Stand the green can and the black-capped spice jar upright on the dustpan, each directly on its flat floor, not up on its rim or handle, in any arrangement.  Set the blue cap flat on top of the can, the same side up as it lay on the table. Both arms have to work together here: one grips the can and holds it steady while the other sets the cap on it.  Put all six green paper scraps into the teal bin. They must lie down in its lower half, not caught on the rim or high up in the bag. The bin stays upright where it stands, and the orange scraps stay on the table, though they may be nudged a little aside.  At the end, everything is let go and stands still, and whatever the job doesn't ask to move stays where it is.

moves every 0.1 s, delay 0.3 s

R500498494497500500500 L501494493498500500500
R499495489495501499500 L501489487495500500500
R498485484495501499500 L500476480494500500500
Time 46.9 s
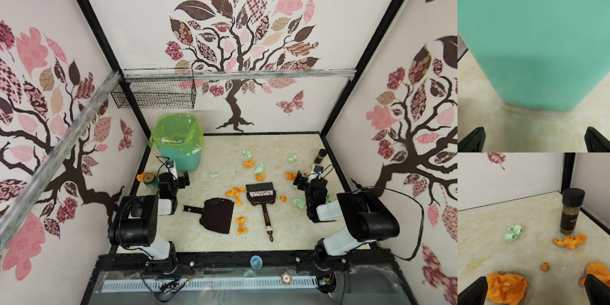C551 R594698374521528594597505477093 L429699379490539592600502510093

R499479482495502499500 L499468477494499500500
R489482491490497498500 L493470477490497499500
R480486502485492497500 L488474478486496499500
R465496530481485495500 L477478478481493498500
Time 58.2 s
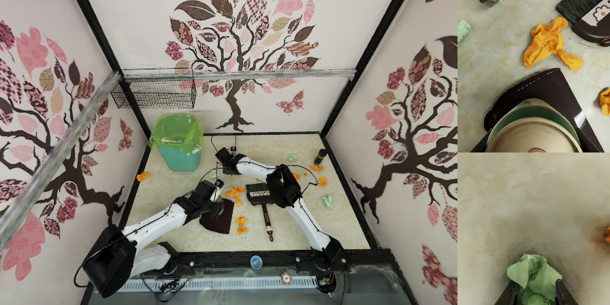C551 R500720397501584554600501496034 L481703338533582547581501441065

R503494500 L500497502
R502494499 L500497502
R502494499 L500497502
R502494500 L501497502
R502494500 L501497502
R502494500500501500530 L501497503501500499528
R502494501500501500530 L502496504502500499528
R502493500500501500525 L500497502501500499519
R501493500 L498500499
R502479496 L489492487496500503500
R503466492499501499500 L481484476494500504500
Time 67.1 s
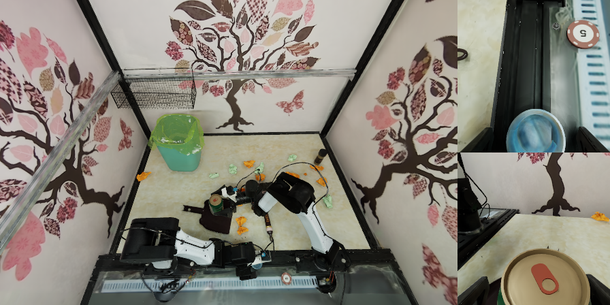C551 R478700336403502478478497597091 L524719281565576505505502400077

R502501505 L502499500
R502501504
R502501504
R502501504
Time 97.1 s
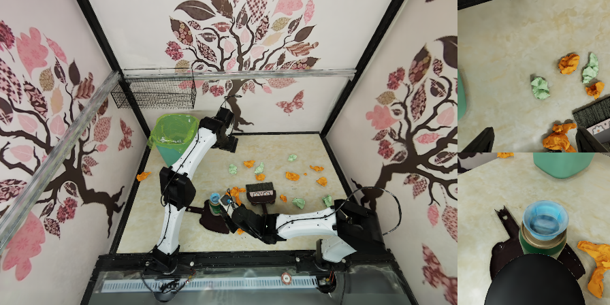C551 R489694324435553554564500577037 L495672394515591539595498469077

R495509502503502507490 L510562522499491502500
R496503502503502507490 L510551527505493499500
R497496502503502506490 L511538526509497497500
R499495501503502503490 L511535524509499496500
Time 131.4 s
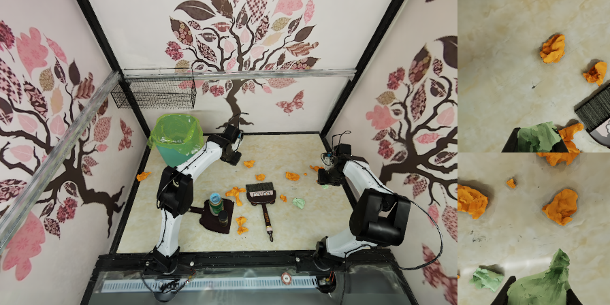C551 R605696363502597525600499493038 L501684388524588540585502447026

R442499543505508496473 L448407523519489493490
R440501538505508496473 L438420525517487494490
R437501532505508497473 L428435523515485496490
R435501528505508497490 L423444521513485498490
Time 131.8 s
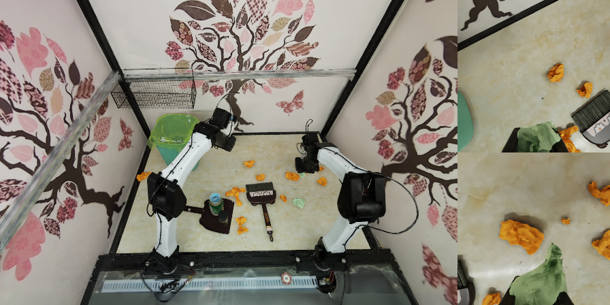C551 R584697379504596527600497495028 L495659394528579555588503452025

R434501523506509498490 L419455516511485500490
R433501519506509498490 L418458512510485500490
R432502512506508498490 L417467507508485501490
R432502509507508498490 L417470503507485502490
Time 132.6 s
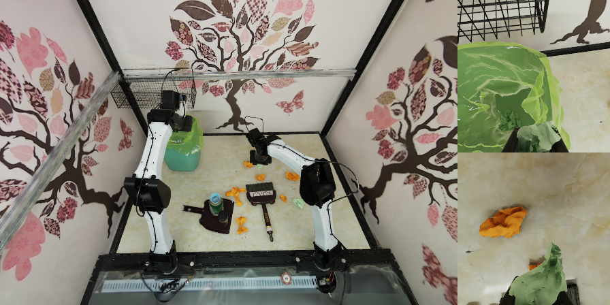C551 R531697392503593536600498496028 L444645408504572569599504489025

R452526503508507502490 L493551516492500502490
R462536511510506504490 L499563509484501502490
R482543516508506503490 L503562502480502500490
R495544518507505503490 L507558495477503498490
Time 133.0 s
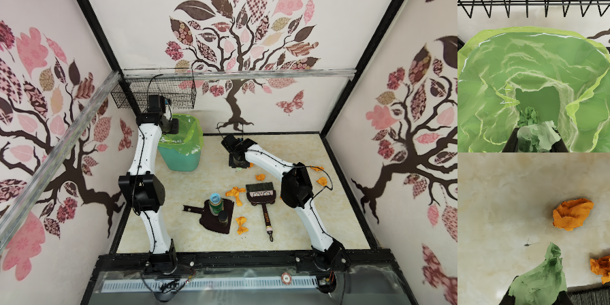C551 R506699389500591541600502497028 L429655411497575566600505499025

R504538515505505500490 L509547494479503495490
R507532512504505499490 L511540494481503493490
R507520512504505499490 L513537492484504491490
R509514510503505498490 L513537491485504490490
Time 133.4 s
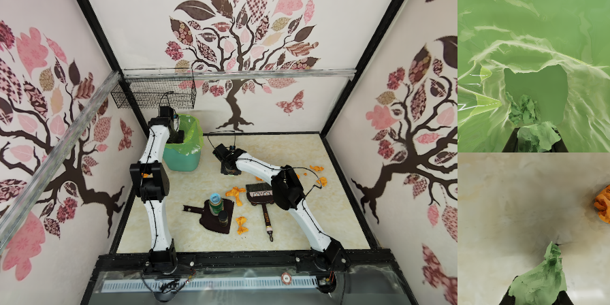C551 R498711387498590543600504497028 L430681412499590544600502498025

R511510508502505497490 L513536489486503490490
R513511506501504496490 L512534490487503491490
R513511507501504496490 L508527492490502493490
R513511507501504496490 L504519494493502495490
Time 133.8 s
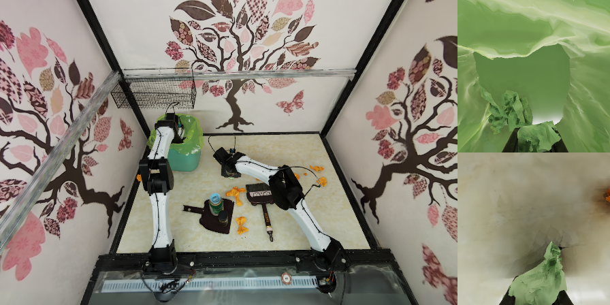C551 R498716387498590543600504496028 L433698411508596526600493496025

R513511507501504496490 L502505497497502497490
R513511507501504496490 L500493499
R513511507501504496490 L500487501
R511510506501504496490 L499486501
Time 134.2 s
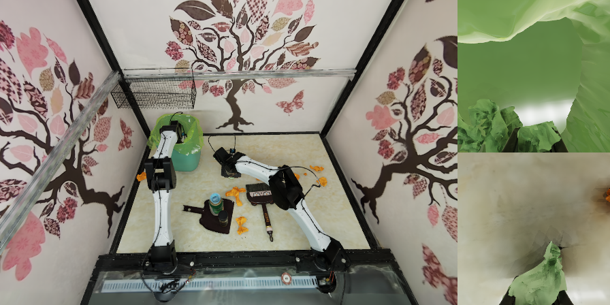C551 R498716387498590543600504496028 L435711409514598513599487496025

R508507504501503497490 L500488500
R503503502 L499488500
L499488500
L499488500
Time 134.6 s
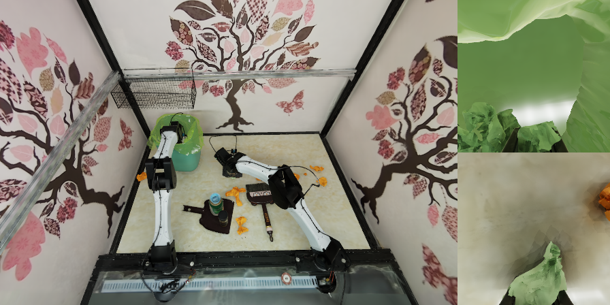C551 R500718389501590543600501494028 L436711409515598513599486496025

L500489499
L499491499
L499491499
L499491499
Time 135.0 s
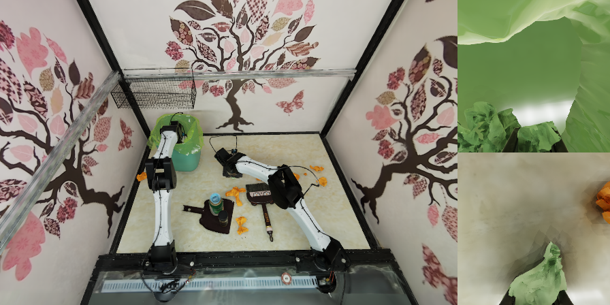C551 R501718389502590544600501493028 L436711409515598513599486496025

L499491499
L499491499
L499491499
L499491499
L500491499
L500492499
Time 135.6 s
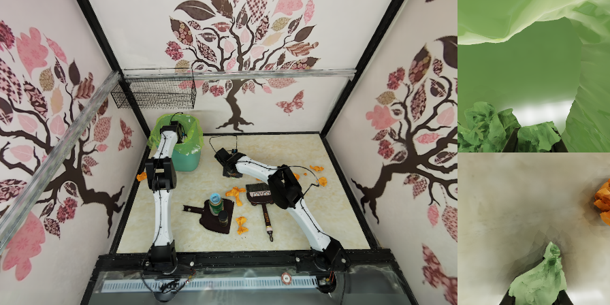C551 R501719389503590544600500493028 L436711409515598513599486496025

L500492500
L500492500
L499492500
L499493500
L499493500
L500493500
L500493500
L500493500
L499493500
R500499500500500501530 L499491507504500500530
R500499501500500501530 L499491515507500500530
R500499500500500501524 L499493510505500500525
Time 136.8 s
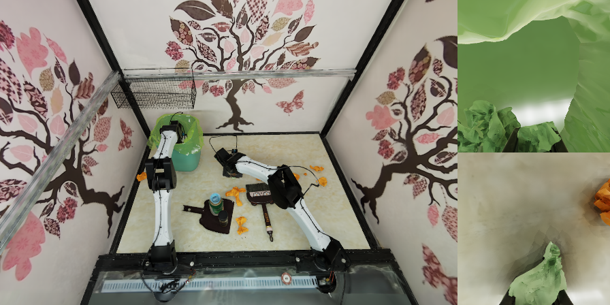C551 R501719389503590544600500493028 L436710409515598513599486495025

R499498500 L499494505503500500500
R500482496 L495483506506500503500
R502468492499500500500 L492469510511499506500
R505450488499500499500 L488452512515498509500
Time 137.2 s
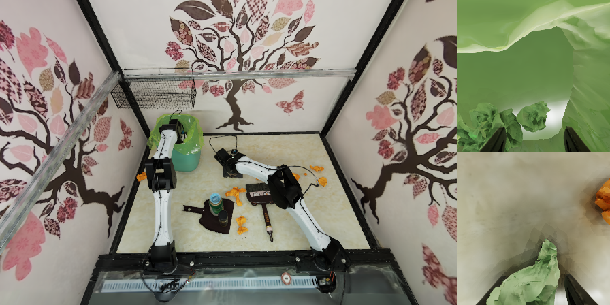C551 R501719389503590544600500493056 L436708410515598516599486494054

R506432487499501500500 L486436513519497511500
R517426499502501503500 L484420515524497512500
R529423509505501507500 L484414515526497512500
R547434524508502510500 L484413513528497512500
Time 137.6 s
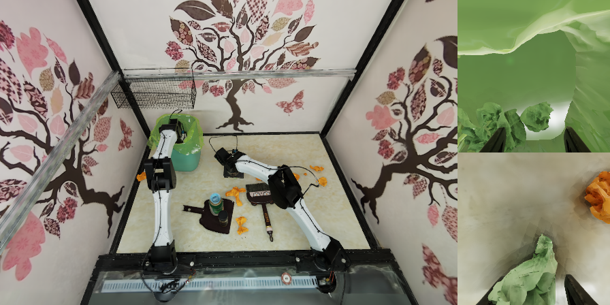C551 R503717387507591541600496492056 L435706411512597519599489494054

R561449535510503511500 L484414513530497511500
R571465534510503510500 L488414508531497509500
R570474528509501508500 L492410507533498506500
R567474518509500507505 L495408500530499504500
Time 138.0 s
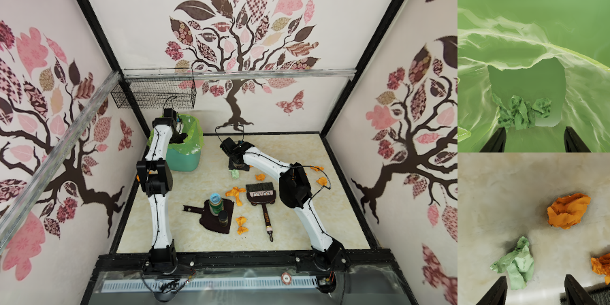C551 R513701391506590543599499489056 L431685414503592539600499495054

R565469515510499507505 L496407494527499503500
R566467510512499507500 L502411485521500502500
R567467507512499506500 L508416477516500501500
R570470502513500505500 L530428481513503500500
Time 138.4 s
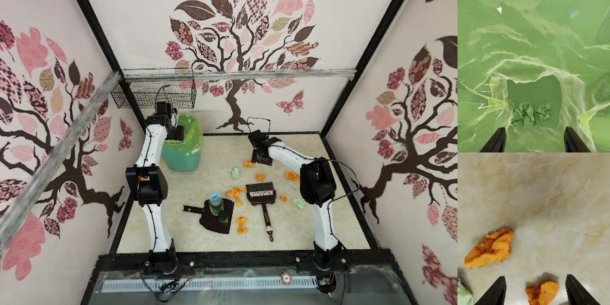C551 R542701398508590543598501479059 L430665413500581559600504496054

R570471499513500504500 L550438486512505498500
R568473492513500503500 L573459489510508497500
R567472489514499502500 L580475491508509496500
R566472483514499500506 L575493485502508496506
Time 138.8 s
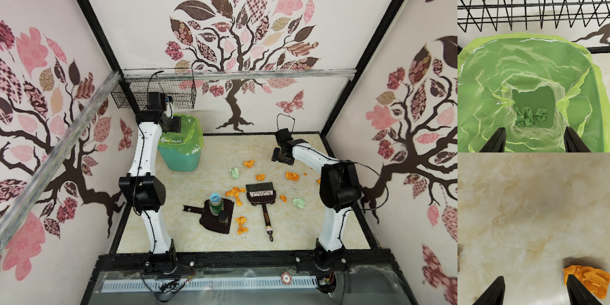C551 R568698397510588546596503473060 L435646409501573568600504494054

R566473480515500499506 L568505481498506497506
R563473475515500497500 L561516477494505498512
R562474471515500496500 L558526474490504500509
R558474466514500494500 L553538473487504502514
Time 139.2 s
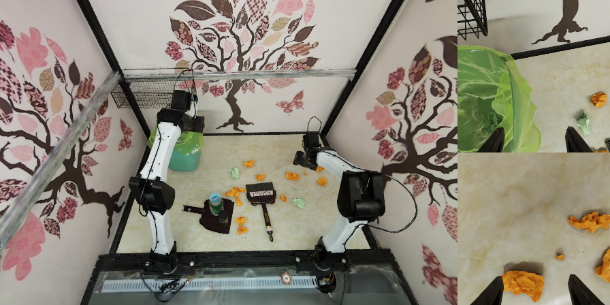C551 R595697389514586549594504465064 L463644406514573567598501478058

R556475464514500493500 L549549474485503504510
R545477465513500492500 L543563477483501506514
R537479468512499492500 L539568479483500508509
R523477477512498493505 L532571488485497508509
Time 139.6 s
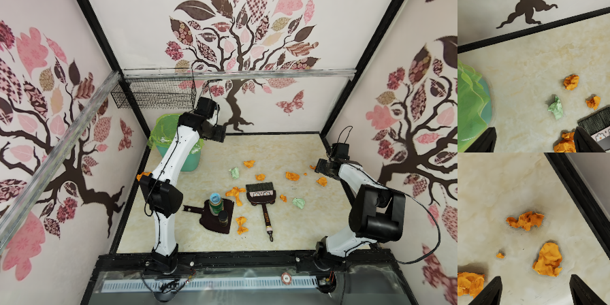C551 R618695376522583552590503457065 L484652396521580556595497468074

R515475484512498493505 L527571495488494507505
R504475493510497495500 L516575504490490507500
R499478498509497496500 L508578511492487507500
R496483502507496497500 L505571518497489505500
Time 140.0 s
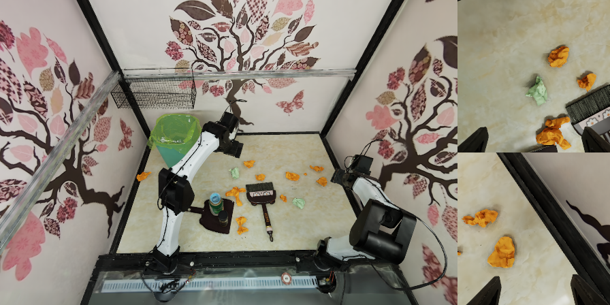C551 R632693363530579553587499451069 L499675389518591538593497464088

R495487502506496498500 L504563520501491502500
R495497502504497500500 L505551519504495500500
R495504503502497502500 L506543518506497499500
R495504503502497502500 L504535515506498499500
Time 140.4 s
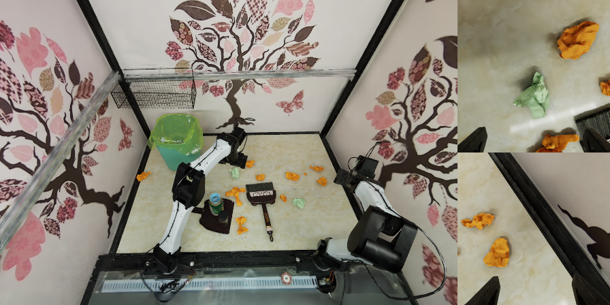C551 R633690361533577555587498451070 L502700389508596525596499471090

R495502503502497501500 L501531510504498500500
R495497503504497500500 L497525504502498502500
R495495503505497500500 L495520499500498503500
R495495503504497500500 L494513499500498503500
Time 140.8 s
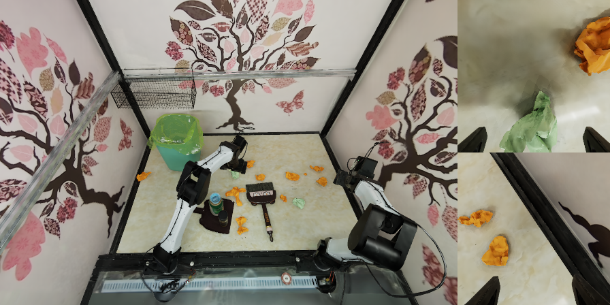C551 R633692361532578554587498451070 L503715392508597525596500473090

R495494503505497500500 L495508500500498502500
R496494504505497500500 L496506501501498502500
R496494504505497500500 L496505501501498502500
R495494504505497500500 L496505501501498502500
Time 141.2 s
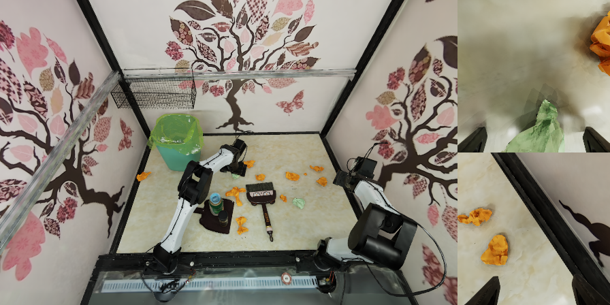C551 R633693360532578553587498451070 L503720391507597524596500473090

R495494504505497500500 L496505501501498502500
R495494504505497500500 L496504501501498502500
R496494504505497500500 L496504501501498502500
R496494504505497500500 L496504501501498502500
R497493504505497500500 L496504501501498502500
R497492504505497499500 L496504501501498502500
R498492504505498499500 L497504501
R498492504505498499500 L498503501
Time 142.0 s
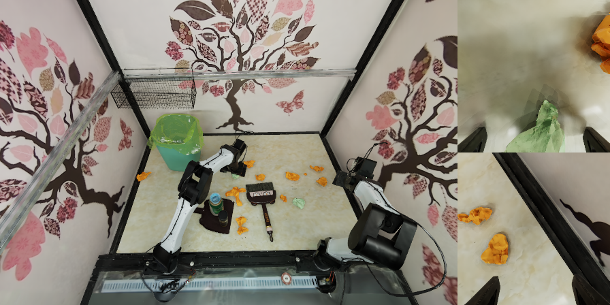C551 R633693360531579553587499451070 L503720391506597524596500473090

R498491504505498499500
R498492504505498499500
R498492504505498499500
R498492504505498499500
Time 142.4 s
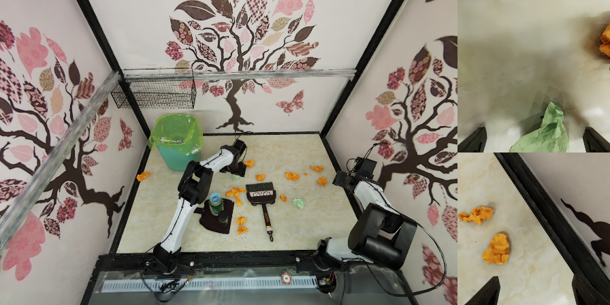C551 R632693360531579553588499452070 L502721391505597524597501474090

R498492504505498499500
R498492504505498499500
R499491503504498499500
R500491503504499499500 L499502499
R500493502 L499502499
R501496501 L499502499
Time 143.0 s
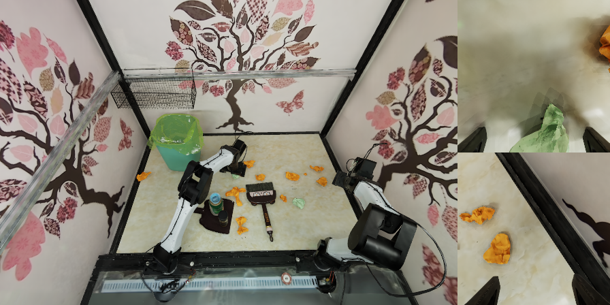C551 R632693361530578555588500452070 L502721392505597525597501475090

R501497501 L499502499
R501497500 L499501499
R501497500
R501497500 L499501499
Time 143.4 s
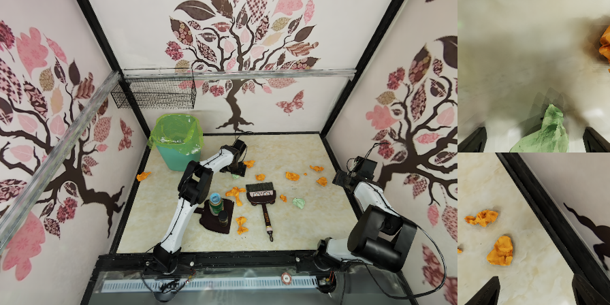C551 R632692361530577557588500453070 L502721392505597525597501475090

R501497500
R501497500 L499501499
R501498500 L499502499
R501498500
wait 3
L500498496501500500460
L501495493503500499460
L499501492501500499460
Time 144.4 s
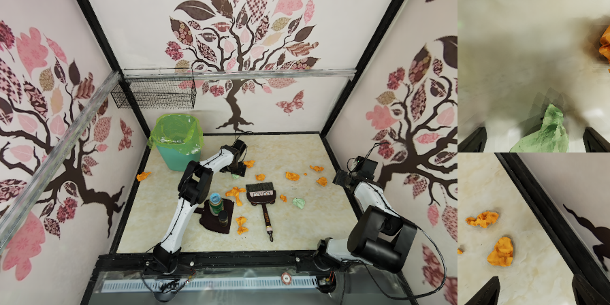C551 R632691361530576557588501453070 L502721392505597525597501475090

L498506492499500500460
L496507490496500501460
L494507487494500502472
L495505488494500502472
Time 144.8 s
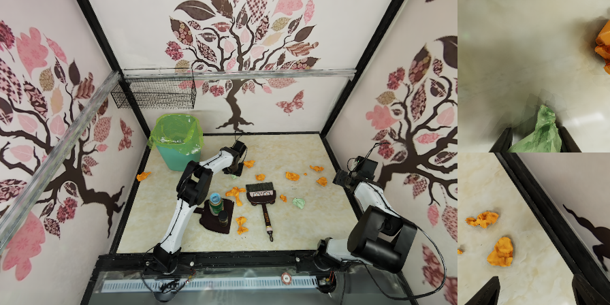C551 R632691361530576557588501453070 L502721391506596529597502475035

L495504489495500502472
L496487490497503500490
L497471490500505498490
L495447487503508496490
L496423487507511494490
L498397496513511490490
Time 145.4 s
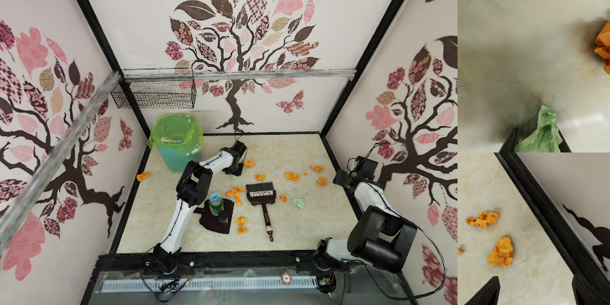C551 R632691361530576557588501453070 L502721391506596529597502475029

L500380505518511487490
L492379511520509487490
L484387513519506489490
L477392518519503490490
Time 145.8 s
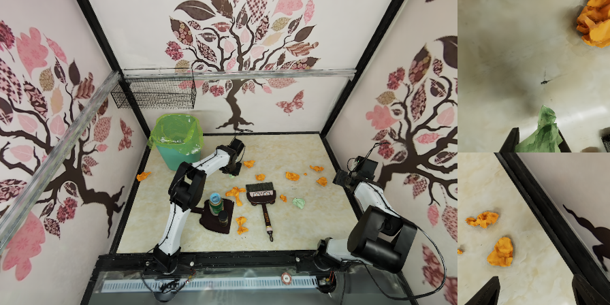C551 R632691361530576557588501453070 L499707387509595531595502468029

L472392520520501490490
L466393521520499490490
L462393520521498491490
L455399519520497492490
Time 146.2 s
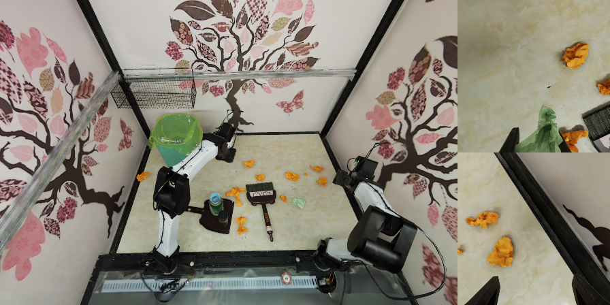C551 R632691361530576557588501453070 L493682392515588545594501467029

L450405516520496494490
L442414513518496496490
L436421510517495497490
L430433507515494499490
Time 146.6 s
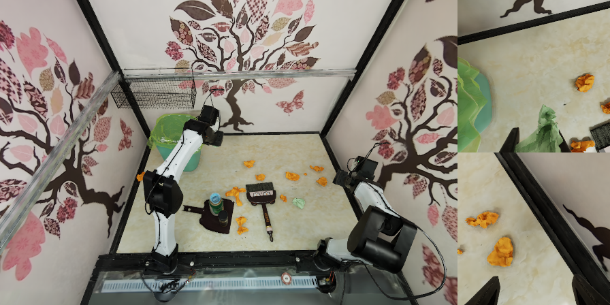C551 R632691361530576557588501453070 L478660402515580558597501475029

L427446504513494501490
L428461504512494502490
L430468505512495503490
L449488511510497502490
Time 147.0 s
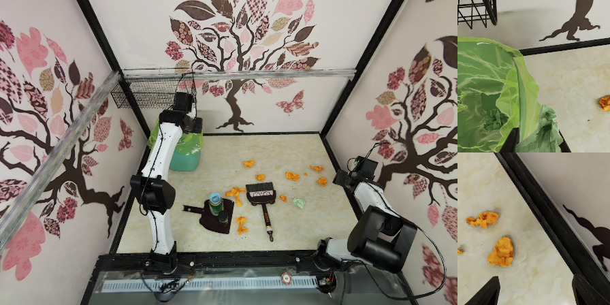C551 R632691361530576557588501453070 L454647408506574567599503488028

L468505518508499502490
L490525516501502500490
L504536515495505499490
L506546510488504499490
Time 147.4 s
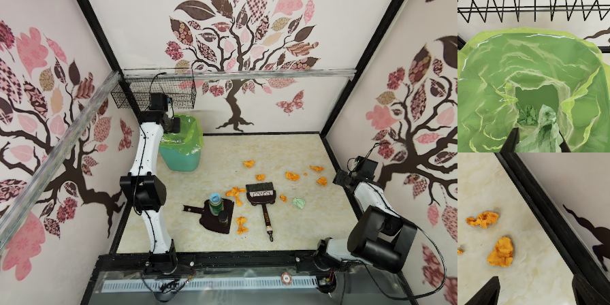C551 R632691361530576557588501453070 L429651410494575566600507501028

L507553503482504498490
L508548498480504498490
L508538497482504498490
L507530497485504498490
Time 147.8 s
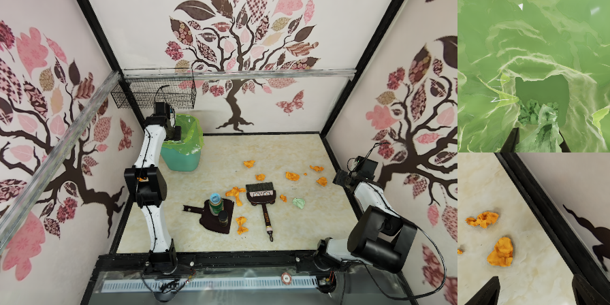C551 R632691361530576557588501453070 L427671412494584553600507500028

L506528496486504498490
L506528495488503498490
L506528495489503498490
L506520496492503498490
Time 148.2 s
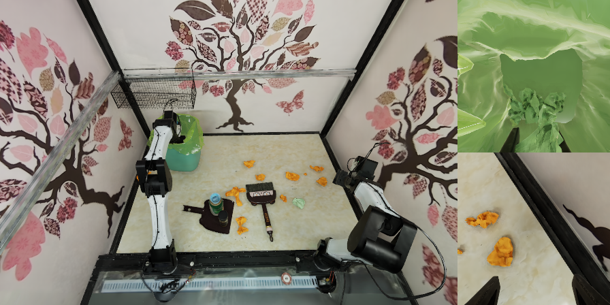C551 R632691361530576557588501453070 L428692411496595531600505498028

L506511501496503498490
L506497503500503498490
L506487504502503499490
L506481506504503499490
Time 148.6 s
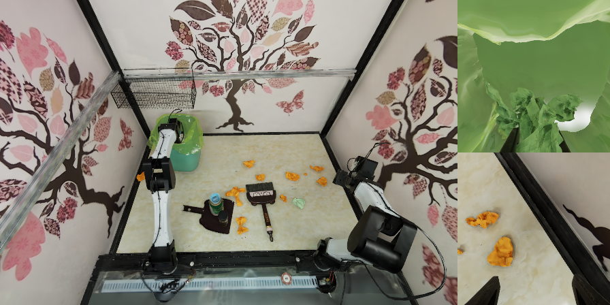C551 R632691361530576557588501453070 L428707408497599515600504497028

L506480506504503499490
L506482505504503498490
L506483504504502498490
L506484504504502498490
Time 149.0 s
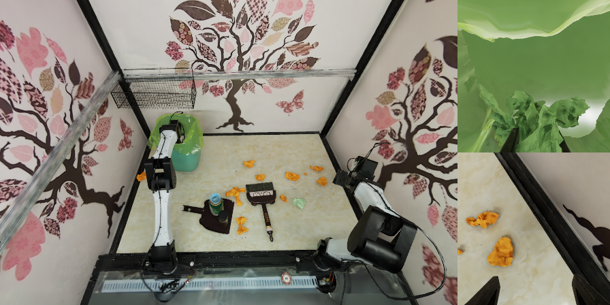C551 R632691361530576557588501453070 L428709408496599513600504497028

L506484504504502498490
L506484504504502498490
L506484504504502498490
L506484505504502498490
L505484505504502498490
L504484504504502498490
L504484504504502498490
L503484504504502498490
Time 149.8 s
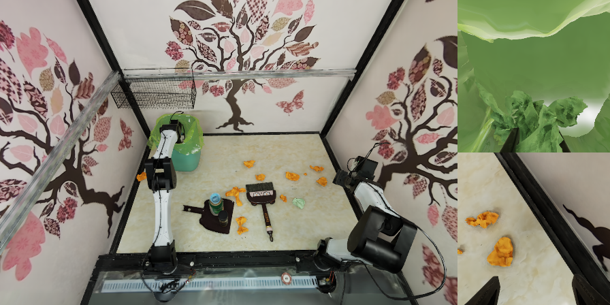C551 R632691361530576557588501453070 L428709408496599513600504497028

L503484504504501499490
L503485504504501499490
L503481517509501499530
L502478529515501499530
L503479524513501499525
L503483513508501498500
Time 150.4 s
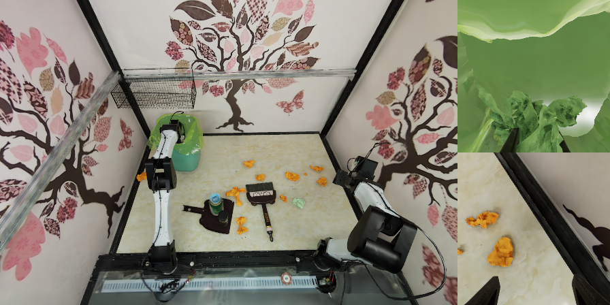C551 R632691361530576557588501453070 L428709408496599513600504496030

L504469509509501498500
L504454511513501498500
L504436511518501498500
L504420511522501498500
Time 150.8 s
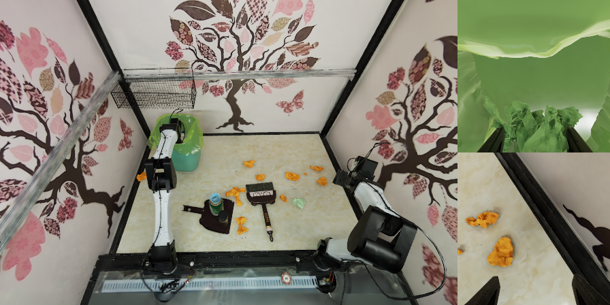C551 R632691361530576557588501453070 L428708412496598519600505496056

L504407513528501498500
L503403516532502499500
L502404514533502499500
L502404513534501499500
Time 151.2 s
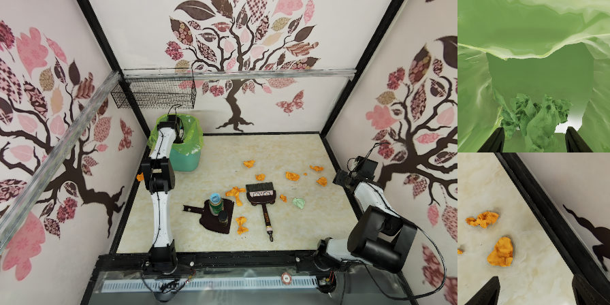C551 R632691361530576557588501453070 L428697413496596528600505496056

L501405506532501499500
L501404500530501499500
L503405489525502498500
L505407480519502498500
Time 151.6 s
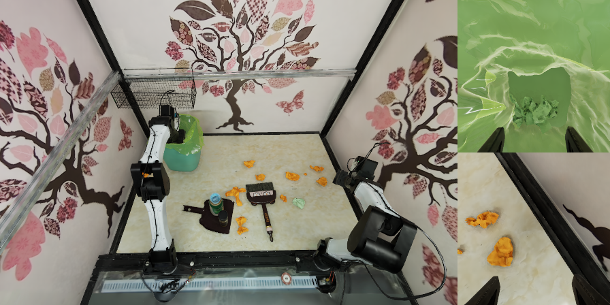C551 R632691361530576557588501453070 L429675413496586551600507497056

L528420483515509498500
L549429488513516498500
L573450497513523498500
L589467504512528498500
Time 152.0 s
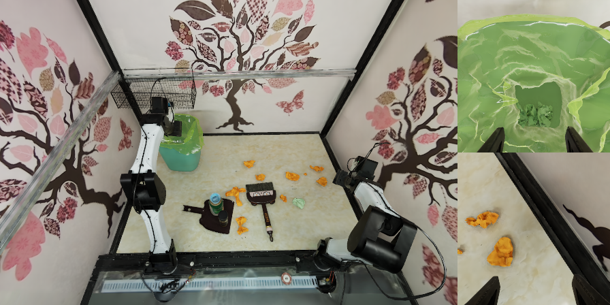C551 R632691361530576557588501453070 L430653410496576565600507498056

L592486505510530497500
L589493507510530497500
L585503507509529497506
L585512505507529497506
